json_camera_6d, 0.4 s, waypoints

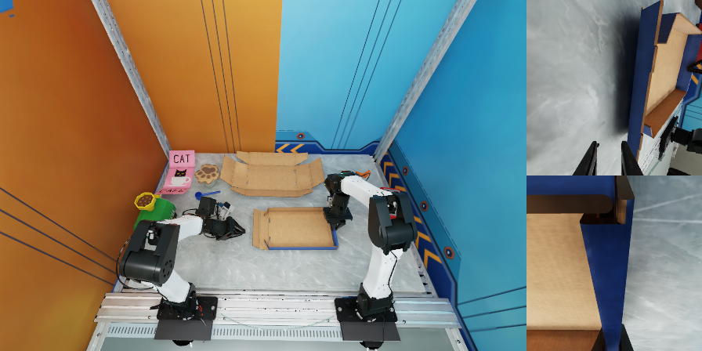R 295 220 904, 2 83 56, 100 -1 -2, 9. L -92 233 895, 77 30 57, 63 -50 -59, 20. Camera 882, 0 -64 -77
{"right": {"position": [0.295, 0.220, 0.904], "rotation": [0.012, -0.557, 0.831, 1.000, -0.008, -0.020], "gripper": 0.009}, "left": {"position": [-0.092, 0.233, 0.895], "rotation": [-0.105, -0.813, 0.573, 0.632, -0.500, -0.593], "gripper": 0.020}}

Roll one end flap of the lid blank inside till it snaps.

{"right": {"position": [0.295, 0.226, 0.900], "rotation": [0.019, -0.524, 0.852, 1.000, -0.003, -0.024], "gripper": 0.000}, "left": {"position": [-0.093, 0.228, 0.896], "rotation": [-0.105, -0.828, 0.551, 0.638, -0.481, -0.601], "gripper": 0.019}}
